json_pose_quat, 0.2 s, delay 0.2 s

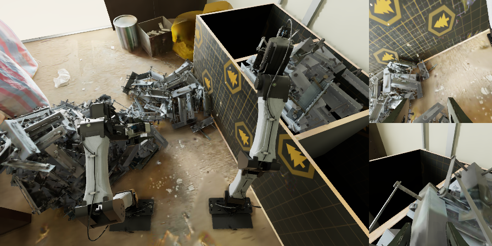R 428 -346 528, 87 -43 -23, -44 -90 0, 43. L 217 117 339, 30 -86 -41, -90 -11 -42, 47. Camera -166 0 964, 56 -2 -83, -2 -100 1
{"right": {"position": [0.428, -0.346, 0.528], "rotation": [0.142, 0.765, -0.179, 0.603], "gripper": 0.043}, "left": {"position": [0.217, 0.117, 0.339], "rotation": [0.202, 0.549, -0.636, 0.503], "gripper": 0.047}}

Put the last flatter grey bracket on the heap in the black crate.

{"right": {"position": [0.428, -0.346, 0.527], "rotation": [0.142, 0.766, -0.178, 0.602], "gripper": 0.034}, "left": {"rotation": [0.202, 0.548, -0.636, 0.504]}}
